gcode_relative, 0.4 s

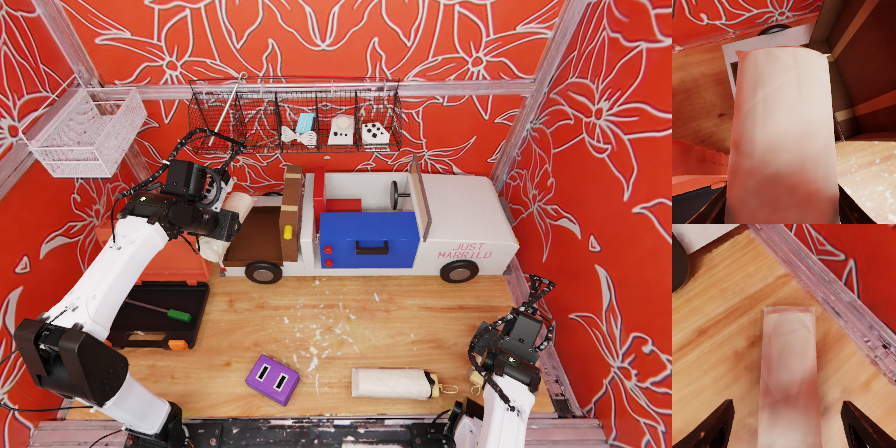R 180 -428 76, 49 -38 -79, -61 -79 0, 78. L 402 211 252, 56 -17 -81, -29 -96 0, 58. Camera -127 -54 874, 65 1 -76, 0 -100 -1

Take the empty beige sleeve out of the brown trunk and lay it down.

T1 G91 G1 X-0.5 Y0.7 Z-1.3 A-0.2 B0.3 C0.0 S78.7
T2 G91 G1 X-32.8 Y-8.1 Z30.7 A-0.4 B-0.3 C-5.0 S17.0
